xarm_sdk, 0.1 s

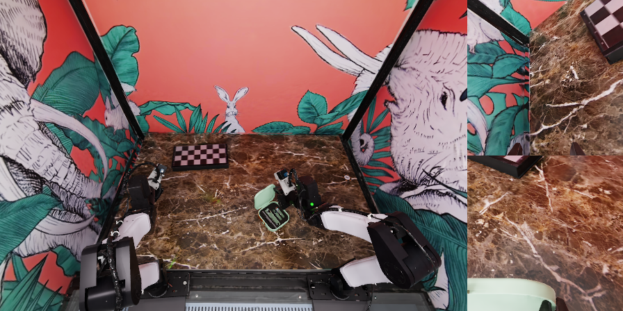R 338 -122 97, 68 46 -57, 57 -82 2, 2. L 352 397 139, 85 28 -44, -7 -77 -64, 34. Camera -121 55 880, 63 0 -78, 1 -100 1
right.set_servo_cartesian([338.0, -121.7, 96.5, 178.4, -55.5, 36.0])
right.set_gripper_position(22)
left.set_servo_cartesian([351.8, 397.3, 138.9, -124.3, -39.3, -48.3])
left.set_gripper_position(315)

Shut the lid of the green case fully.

right.set_servo_cartesian([331.6, -125.8, 97.2, 178.3, -61.5, 36.6])
right.set_gripper_position(0)
left.set_servo_cartesian([351.9, 397.2, 138.7, -124.3, -39.2, -48.1])
left.set_gripper_position(317)
